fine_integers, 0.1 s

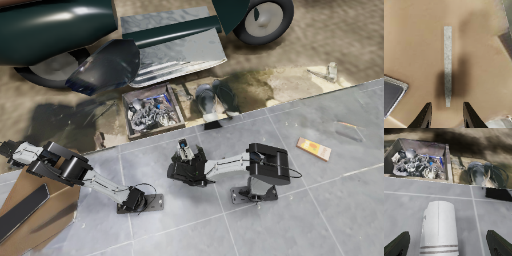R 198 30 93, 86 10 -50, 20 -97 15, 92. L 182 659 54, 10 20 -97, 91 -41 1, 38. Camera -165 27 973, 48 -3 -88, -8 -100 -1
19838,3032,9284,26670,3962,15559,9165,18210,65925,5356,-25233,-16378,-2922,3825

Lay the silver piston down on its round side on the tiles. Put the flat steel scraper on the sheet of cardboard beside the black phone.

20016,4629,14022,28643,2895,14545,9210,18706,67054,11619,-24594,-15957,-4216,3910
